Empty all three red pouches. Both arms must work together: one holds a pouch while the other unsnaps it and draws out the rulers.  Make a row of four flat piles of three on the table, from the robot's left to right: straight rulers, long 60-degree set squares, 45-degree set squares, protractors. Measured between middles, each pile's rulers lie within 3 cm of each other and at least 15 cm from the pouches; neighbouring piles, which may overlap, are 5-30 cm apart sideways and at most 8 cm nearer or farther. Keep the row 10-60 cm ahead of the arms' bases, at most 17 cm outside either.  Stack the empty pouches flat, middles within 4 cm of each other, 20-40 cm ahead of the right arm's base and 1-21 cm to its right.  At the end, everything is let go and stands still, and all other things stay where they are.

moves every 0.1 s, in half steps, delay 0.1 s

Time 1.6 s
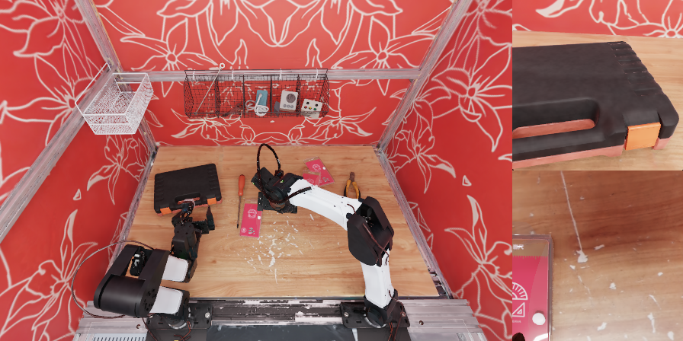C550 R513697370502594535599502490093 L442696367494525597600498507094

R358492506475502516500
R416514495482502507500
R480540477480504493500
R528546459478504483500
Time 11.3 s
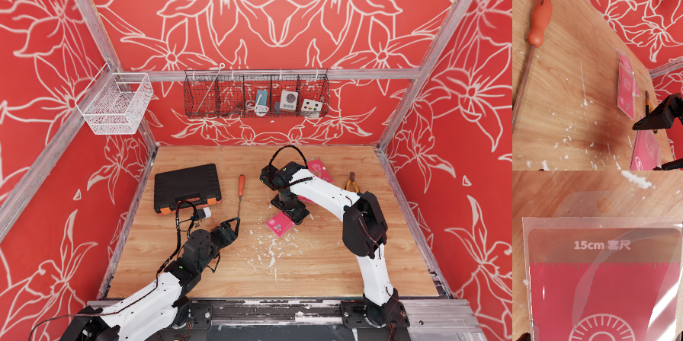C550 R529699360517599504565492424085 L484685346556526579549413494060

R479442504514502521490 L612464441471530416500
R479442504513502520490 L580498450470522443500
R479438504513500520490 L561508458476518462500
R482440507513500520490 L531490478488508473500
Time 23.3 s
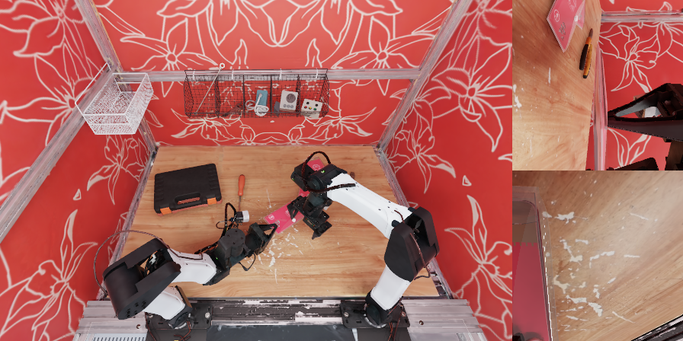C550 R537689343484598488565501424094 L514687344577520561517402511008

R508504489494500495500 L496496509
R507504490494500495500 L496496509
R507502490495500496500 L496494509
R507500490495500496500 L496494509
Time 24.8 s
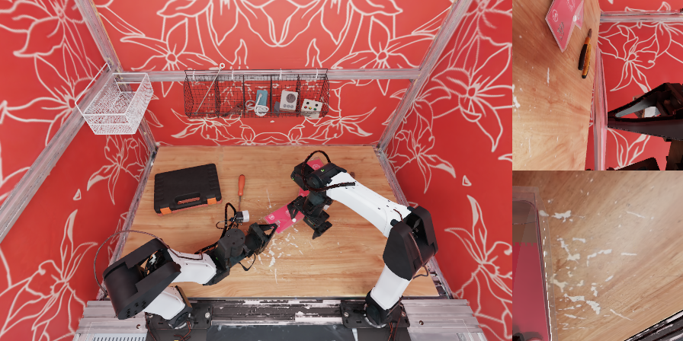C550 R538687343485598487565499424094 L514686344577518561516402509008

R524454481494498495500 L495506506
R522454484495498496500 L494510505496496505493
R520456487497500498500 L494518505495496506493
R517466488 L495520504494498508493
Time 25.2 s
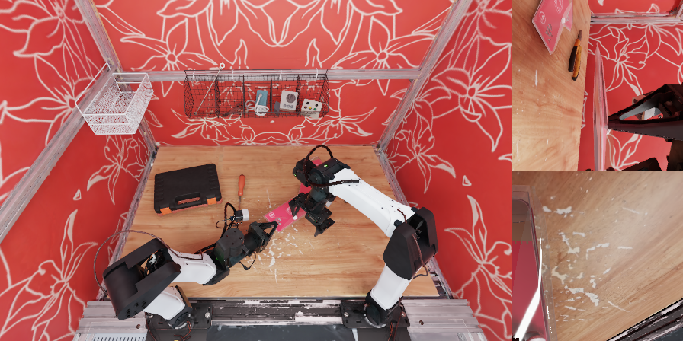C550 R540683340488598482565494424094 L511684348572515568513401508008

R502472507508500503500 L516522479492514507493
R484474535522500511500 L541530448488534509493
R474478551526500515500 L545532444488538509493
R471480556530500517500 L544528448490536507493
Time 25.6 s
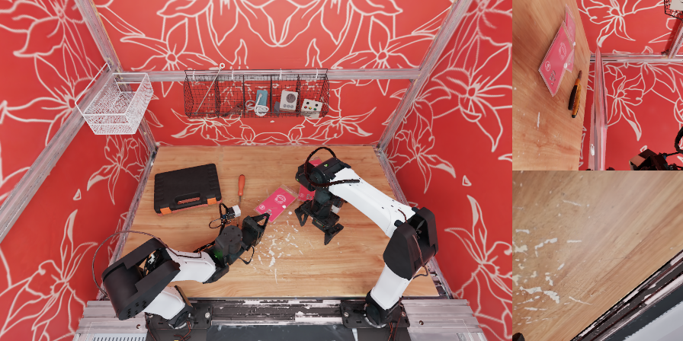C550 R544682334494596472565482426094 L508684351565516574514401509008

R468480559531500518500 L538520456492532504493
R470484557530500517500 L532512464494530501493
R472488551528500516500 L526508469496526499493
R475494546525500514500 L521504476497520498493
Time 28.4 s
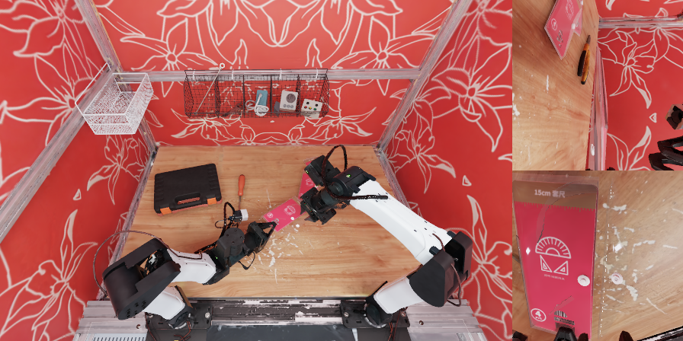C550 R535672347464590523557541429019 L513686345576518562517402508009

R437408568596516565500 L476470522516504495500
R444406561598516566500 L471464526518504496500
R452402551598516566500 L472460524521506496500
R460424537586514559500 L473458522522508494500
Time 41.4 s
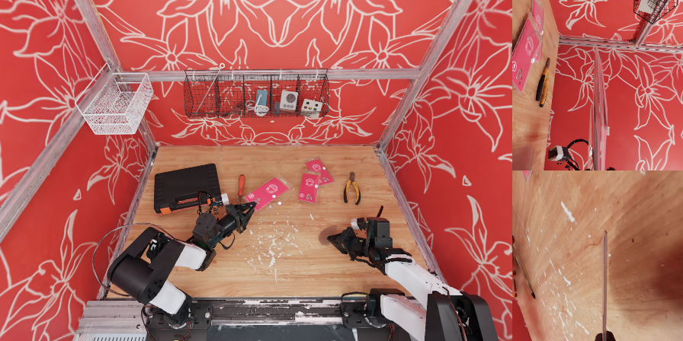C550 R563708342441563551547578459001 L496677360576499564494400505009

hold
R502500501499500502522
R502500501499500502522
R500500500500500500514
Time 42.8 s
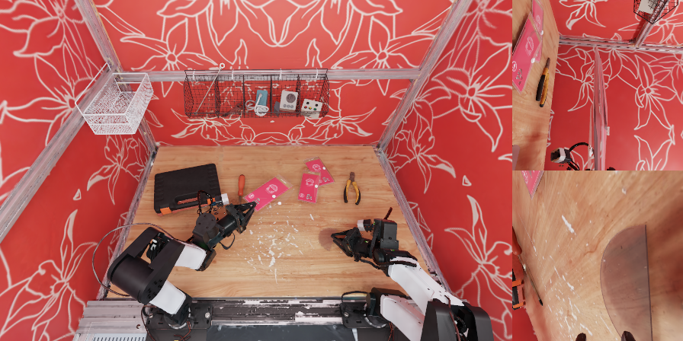C550 R567705342444560557542580457022 L496677360576499564494400505009

R400430540521520518500 L499508502504498508500
R368426536517514520500 L499508502511498516500
R376416542516520522500 L498508503518498523500
R399386554519528524500 L497496500527496528500
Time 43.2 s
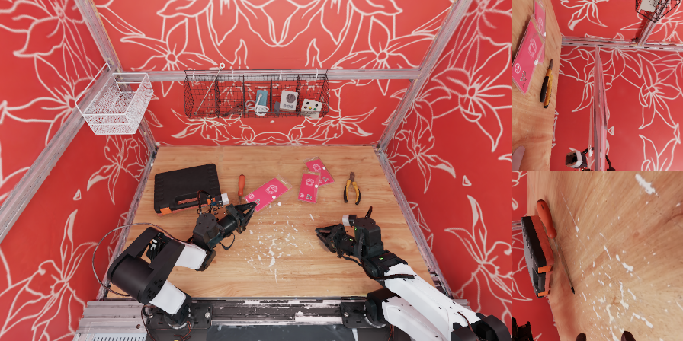C550 R546696343438551559537586465022 L496679360576501564500400502009

R412352564528530526500 L497482500534496531500
R426326559533528530500 L497468500535496524500
R433322550533522530500 L498464499530498517500
R454364538523518522500 L502474501520500510500
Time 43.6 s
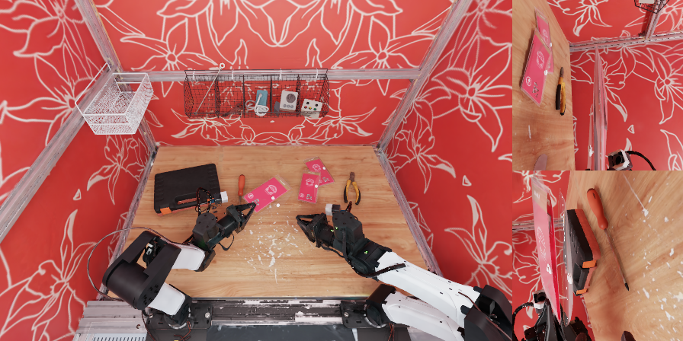C550 R531678348436538567526593473022 L496678360576502565511401491009

R468404526516514515500 L502480501514500505500
R488450519508512509500 L503480502509500502500
R495472514505510504500 L503480502507500500500
R500478513505508504500 L503480502506500499500
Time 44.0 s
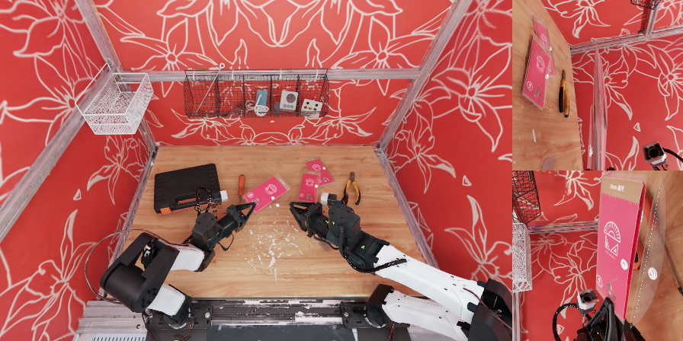C550 R526665351437528572518596479022 L496678360576503565515402487009

R499478512505506504500 L503478502507500498500
R497478510505504504500 L503478502507500498500
R497478510505504504500 L503480502507500498500
R498478509505504504500 L503484502
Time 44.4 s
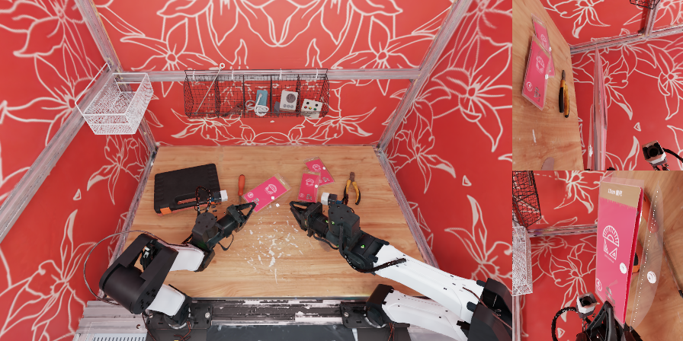C550 R526664351437528573518596479022 L496676360576502565515402485009

R499484504 L500490503
R499492502 L499494502
L500496500
L501496498
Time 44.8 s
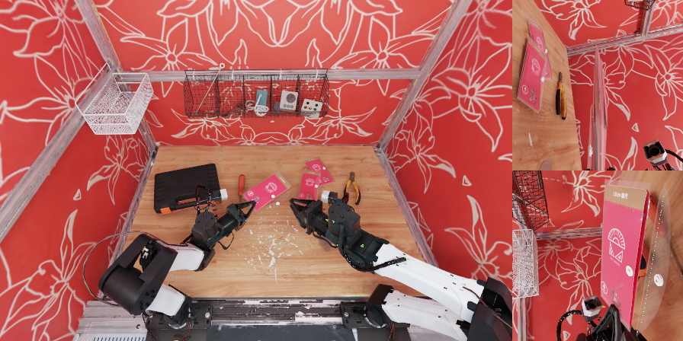C550 R526662352438525574516597480022 L496675360576501566515402484009

hold
hold
hold
hold
hold
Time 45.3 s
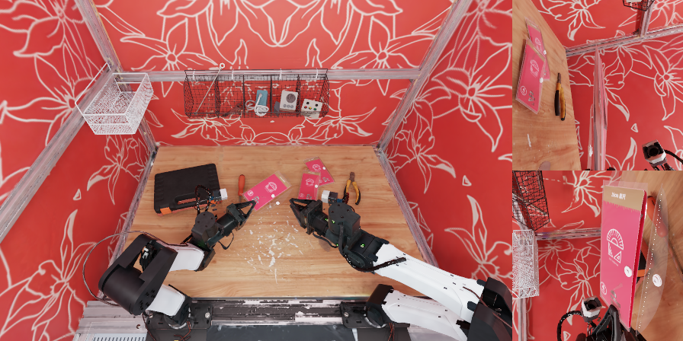C550 R526662352438525574516597480022 L496675360575500566514402483009

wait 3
R488470513515502514500
R478440526531506528500
R457480538528506526500
R446532542521504518500
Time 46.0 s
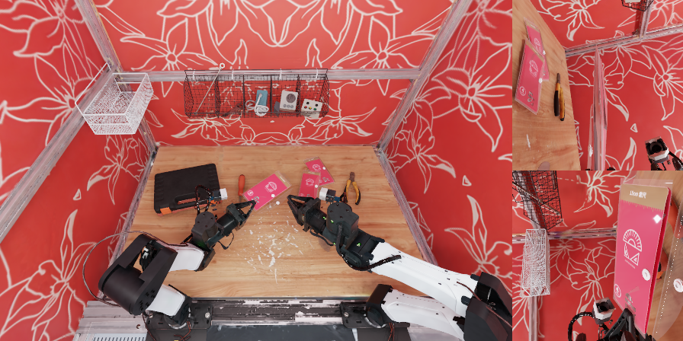C550 R522657355437513577508599489022 L496675360575500566514402483009

R453570532508502506500
R468574523503502502500
R488522509507502508500
R500490503510502510500
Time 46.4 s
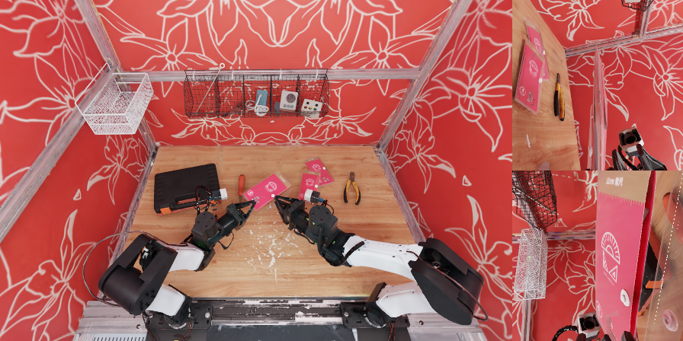C550 R514670361437513577508599490022 L496675360575500566514402483009

R506494499508502509500
R506512499505502504500
R506536499
R506556499496500495500
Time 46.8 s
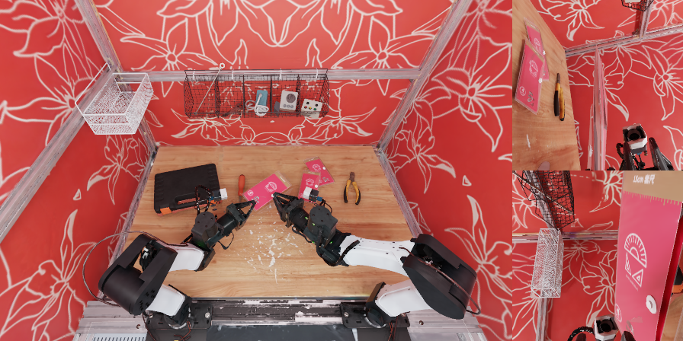C550 R513667361437506577503600495022 L496675360575500566514402483009

R504558501495500494500 L500504500502500504500
R503550502493500492500 L501506498504500508500
R504534501496500495500 L500504500510500513500
R507526498 L500504500516500519500
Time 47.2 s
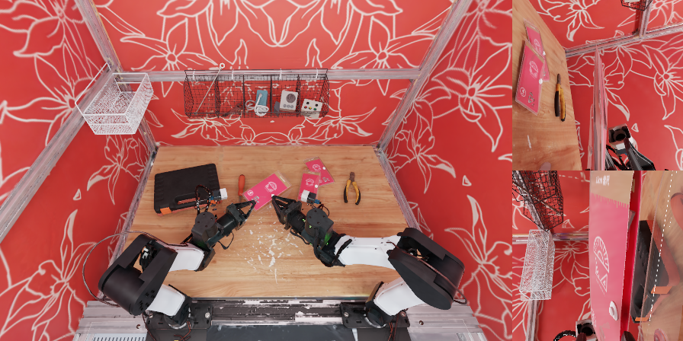C550 R512673362437509577505600493022 L496674360575499566516403481009

R508520496 L501502498519500522500
R508520496 L503500500522500524500
R508522496496500495500 L503498500522500524500
R508524496496500495500 L506498499524500525500
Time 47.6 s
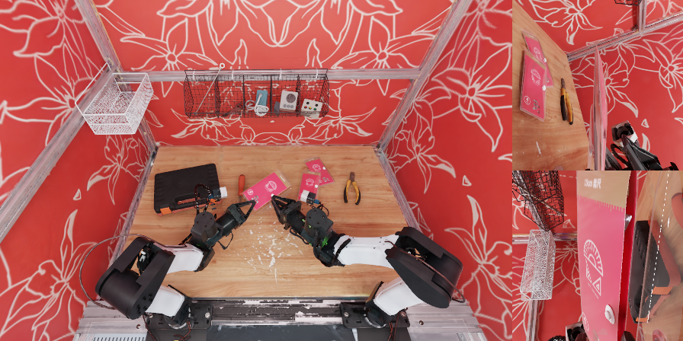C550 R512672362437508577504600494022 L495673360575499566525408470009

R508522496496500495500 L506496499525500524500
R507518498 L507494500525502524500
R503508500 L508492499522502521500
R500504500 L510488497520502517500
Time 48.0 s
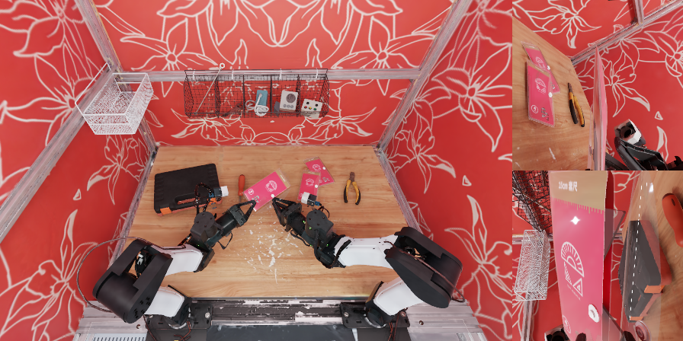C550 R513675361437510577506600492022 L496672359575499566534415460009

L508492496513502512500
L506500499507502508500
L503504502
L503504502
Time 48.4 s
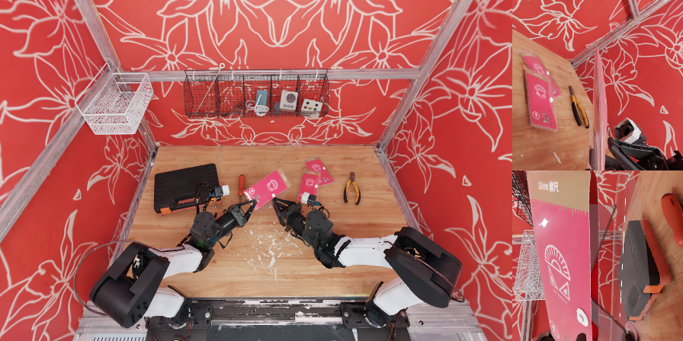C550 R513675361437510577506600492022 L496671358576498565537419455009

L504504501
L504504501
L503504502
L503504502
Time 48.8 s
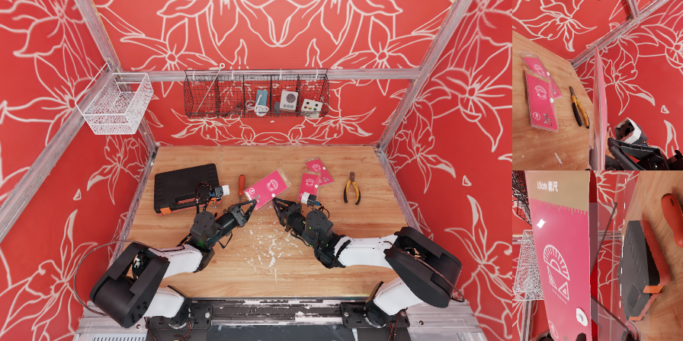C550 R513675361437510577506600492022 L496671358576498565538420454009

L503504502
L502504501
L502504501
L500504500
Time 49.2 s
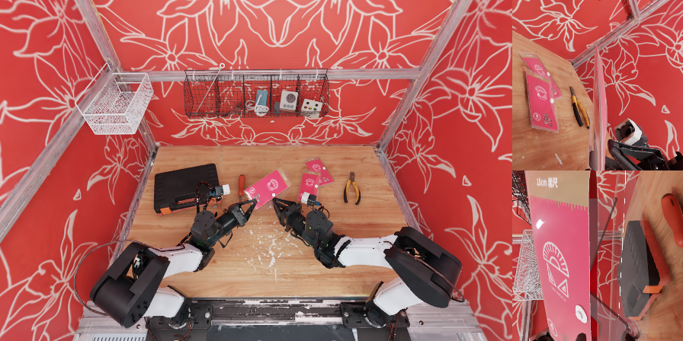C550 R513675361437510577506599492022 L497671359576499565538420454009

L500504500
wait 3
L500502500482500484500
L499502502465502466500
L496506505456500459500
L494508505454500458500
L493506502457500458500
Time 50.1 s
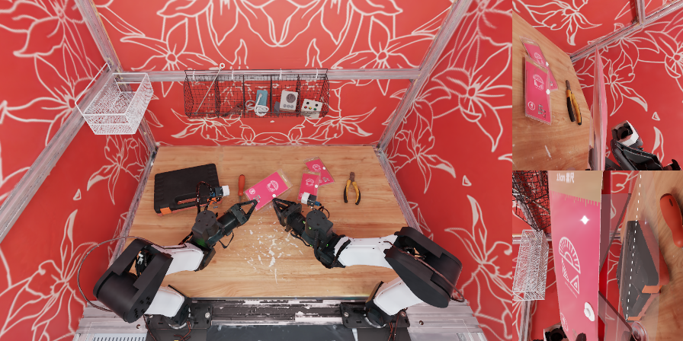C550 R513675361437510577507599492022 L497673360576501565526408470009

L493506502458500456500
L490510503458498456500
L489510502458498456500
L488516496460498463500
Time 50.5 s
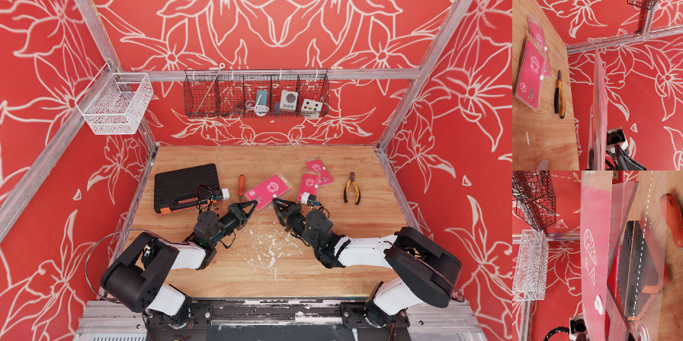C550 R513675361437510577507599492022 L497677361576502565509401492009

L489522494466498469500
L490514493477498478500
L489508494486498485500
L489502494492498491500
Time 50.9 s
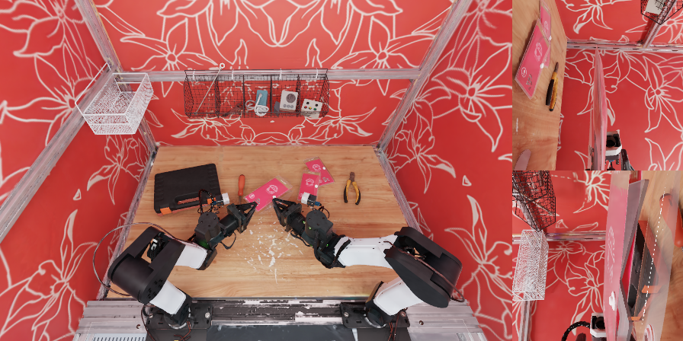C550 R513675361437510577507599492022 L497679361576502565498400505009

L489502494496498495500
L491502496
L491502496
L491500496
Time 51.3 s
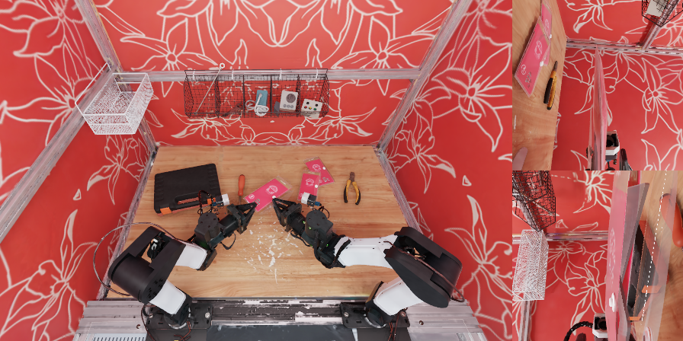C550 R513675361437510577507599492022 L496679360575502566497400507009

L494500498
hold
hold
hold
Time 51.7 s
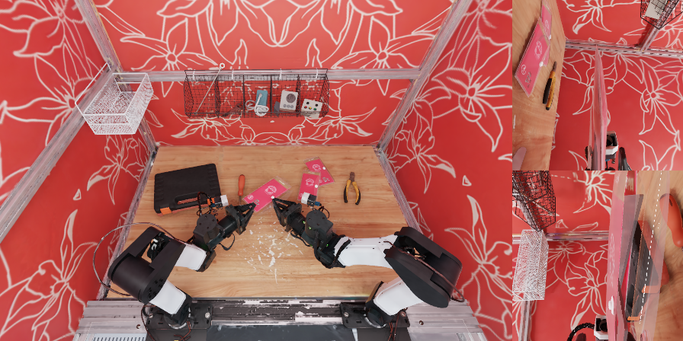C550 R513675361437510577507599492022 L496680360575502566496400507009

hold
R500500500502500501495 L500500500500500500505
R499500502502500504495
R499508502502500501490
R499514502500500500491
R505546496487500488493 L500494500496500495500
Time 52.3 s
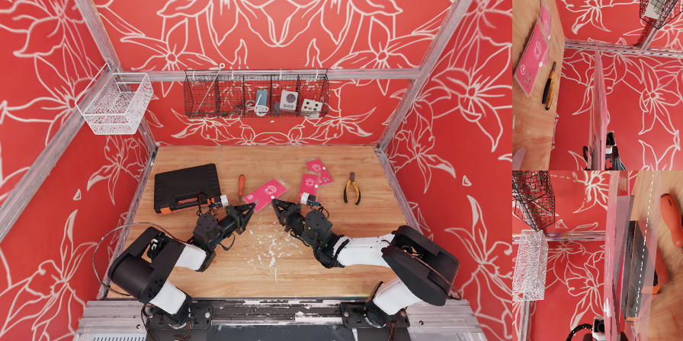C550 R513676362437511577507599492010 L496679360575501566496400507009

R510578490474500478495 L500490500492500487500
R512574487463500470495 L500496500481500478500
R515562484455500464500 L502500501473500470500
R518550483450500457500 L504494501469498462500
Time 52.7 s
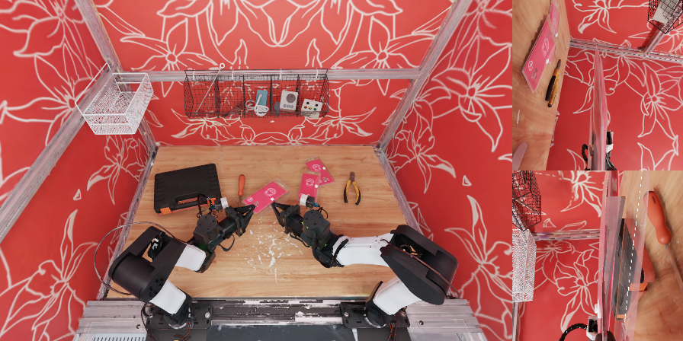C550 R512680361438521575513598484001 L495683360575505566491402518009

R520544480448500456500 L506492499468498459500
R512520491455500464500 L506502495469498464500
R506496499464502471500 L508512493469498472500
R510500497473502480500 L508506496480500480500
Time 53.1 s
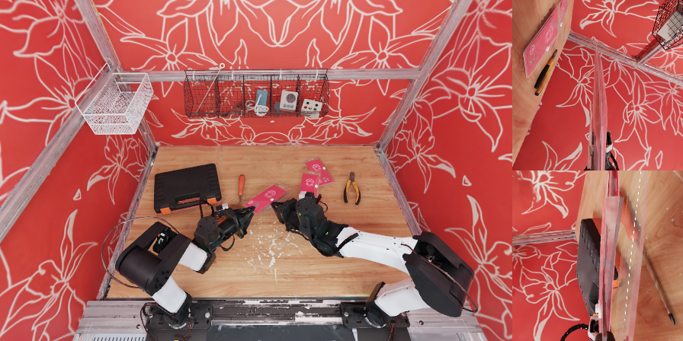C550 R512679362442543570528590468001 L495684360575503566474409533009

R513508492481502486500 L508506496488500489500
R522510481486502492500 L508508496492502497500
R528502473488504493500 L505504496
R538496463489504492500 L504500498
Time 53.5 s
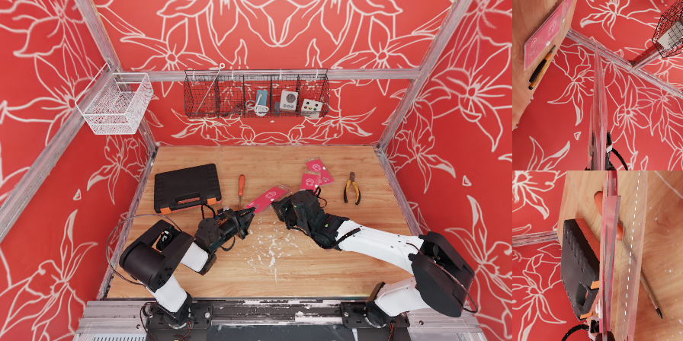C550 R513679361445549567532587462001 L496685359576503565470412538009

R546496455489504492500
R552458454500506500500 L499504504
R556424452511508508500 L493510510499492504500
R556398445532510527500 L488514516496490505500
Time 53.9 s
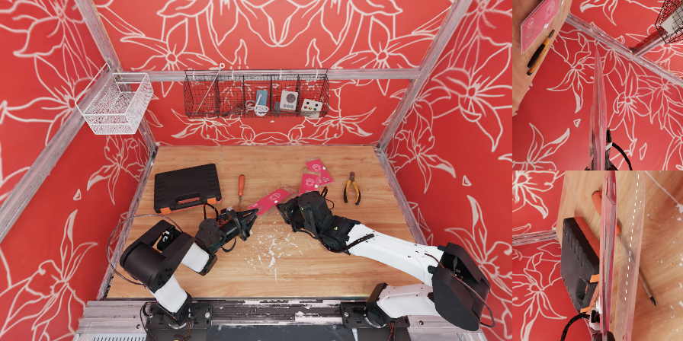C550 R518673355444549567531587462001 L498682357578499562470412537009

R554380441551512546500 L489516514495490506500
R545430436554508548500 L496516505494498505500
R534478438551504546500 L506506495
R525520454534502531500 L508492493502506497500
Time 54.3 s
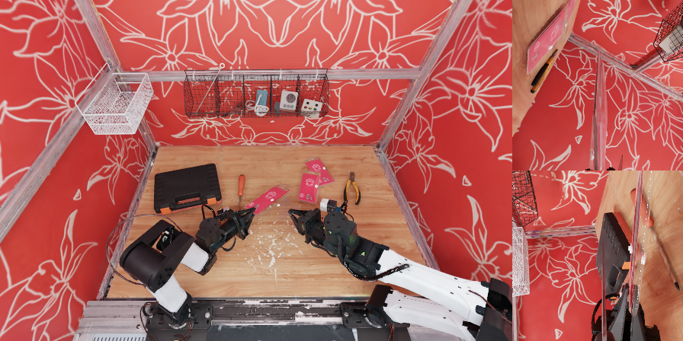C550 R526667343438524575515597482001 L496687359574506567472412539009

R516522469524502521500 L508484493504506495500
R507480490520504520500 L508484493505506494500
R501460498517504518500 L506484495505504494500
R502462501512504514500 L506484495504504495500
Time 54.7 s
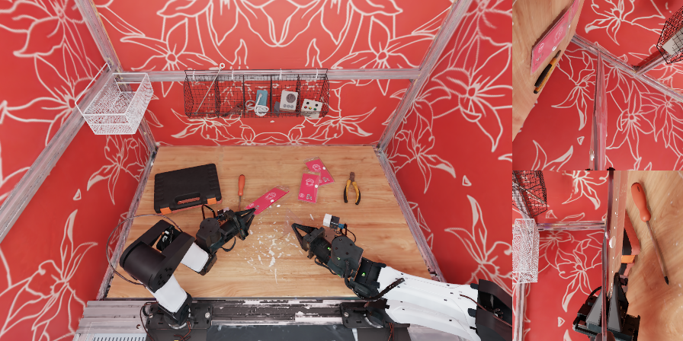C550 R527673339437515576510599489001 L496686359574505567471412538009

R502476501507502508500 L505490496
R503484500505502506500 L505494496
R503486500504502505500 L504496498
R503488500 L503496500
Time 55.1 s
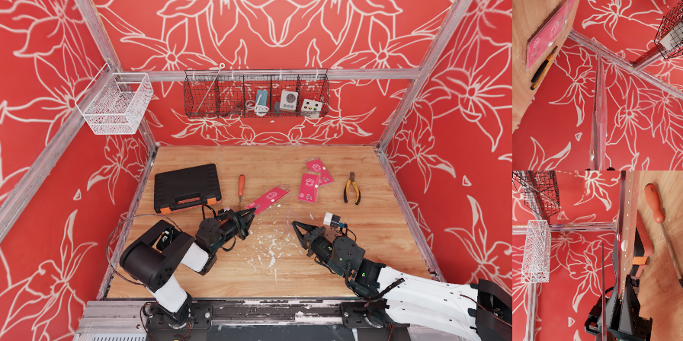C550 R527671339437512577508599491001 L496685359575504566471412538009

R503494500 L500496500
R501496498 L499496502
L499496502
hold
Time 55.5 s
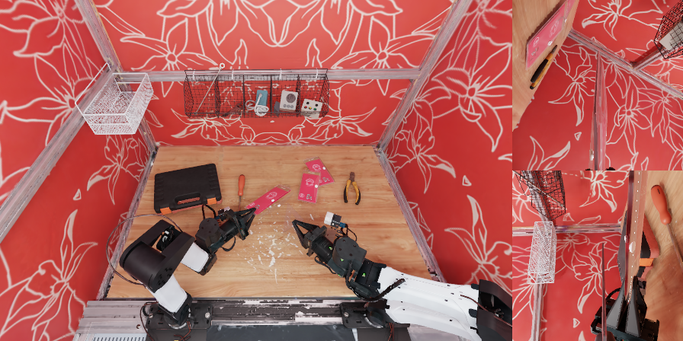C550 R528670339438510577506600492001 L496685359575504566470412538009

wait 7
R497534490491490488500
R495566484481478478500
R514612488468474463500
R534644495458474453500
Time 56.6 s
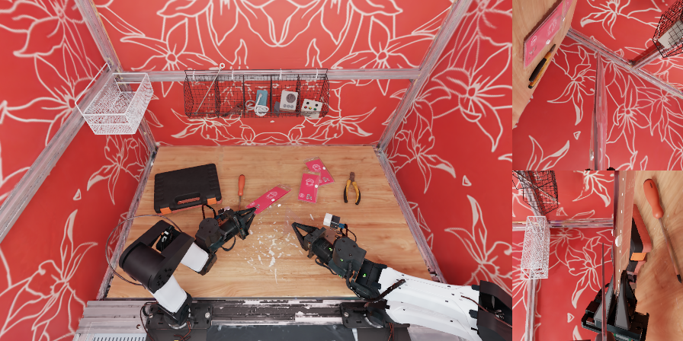C550 R528675338434518573512598487001 L496685359575503566470412538009

R556640522458484456500
R567626540460492463500
R553606532468496473500
R529588514476494482500
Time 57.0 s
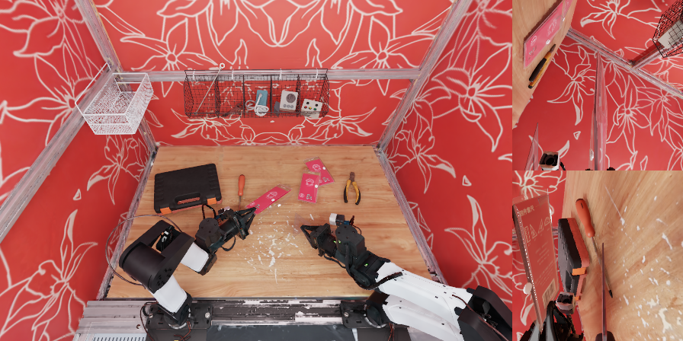C550 R539693346442541570528591470001 L496685359575503566470412538009

R506570492483490490500
R504564488488492493500
R503540492492494497500
R498514499
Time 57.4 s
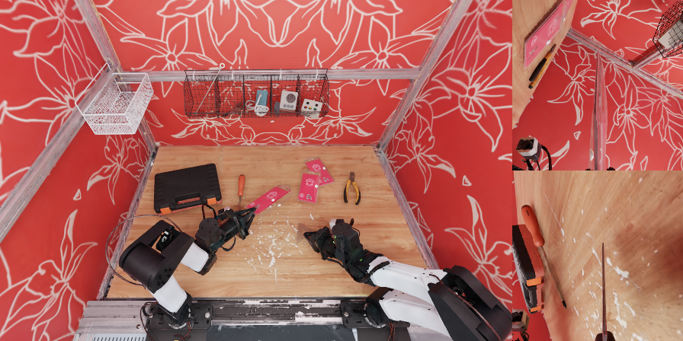C550 R542708344444556561538583459001 L496685359575503566470412538009

R496494505
R498496503
R498498503
hold
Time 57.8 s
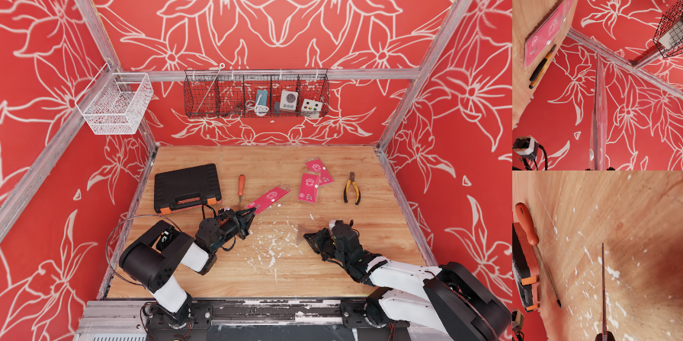C550 R542707345443554562537584460001 L496685359575503566470412538009

hold
hold
hold
hold
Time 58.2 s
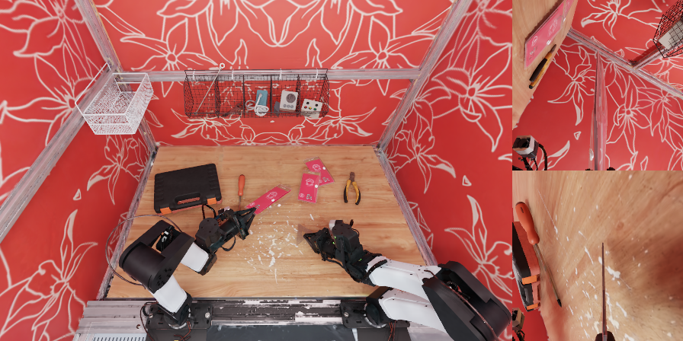C550 R542707345443555561537584460001 L496685359575503566470412538009

hold
hold
R500496503500500500522
R500496503500500500522
R499496502500500500515
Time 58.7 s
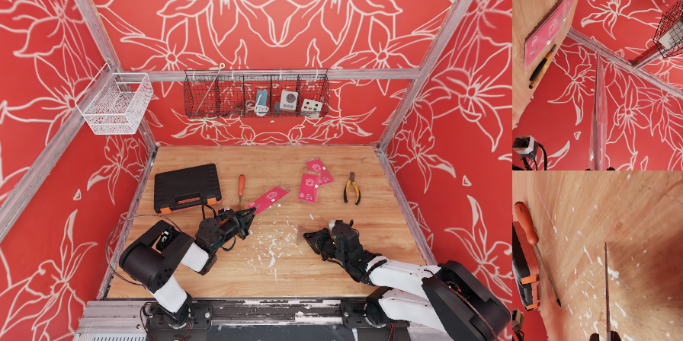C550 R542707345443555561537584460014 L496685359575503566470412538009

hold
hold
hold
R502508494497500498500 L500504500502500504500
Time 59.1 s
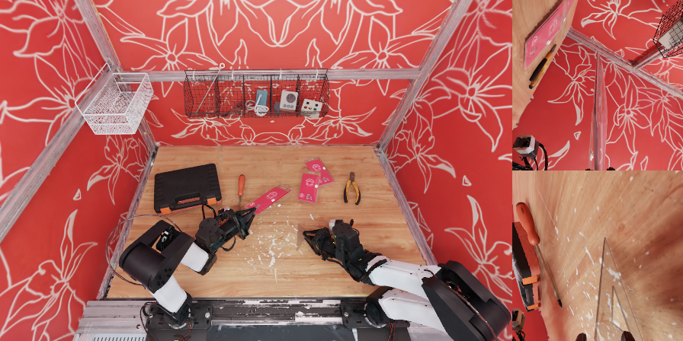C550 R542707345443554561537584460022 L496685359575503566470412538009

R505518486492498494500 L500508500506500509500
R518516479491502496500 L500506500515500516500
R534508475494508498500 L499502502524500525500
R524470488508512506500 L498492503536500535500
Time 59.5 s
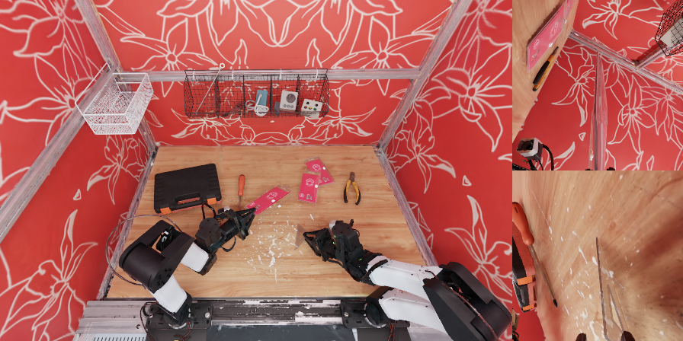C550 R543706344443555561537583459022 L496685359575504566476409534009

R515450496516516512500 L499482504546500539500
R474446511510512510500 L499476504552500544500
R443448520504508508500 L498478506552500547500
R427414530506506509500 L495478506551498546500
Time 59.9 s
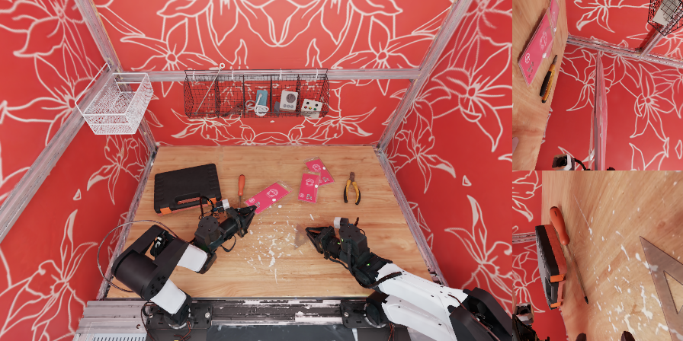C550 R541696344442545567531589467022 L497681359575502566491401514009

R433378540514510515500 L495478506550498543500
R451350536520510520500 L495482506540496533500
R463346530520510520500 L495486506531496526500
R478384519514508515500 L495492506518496516500
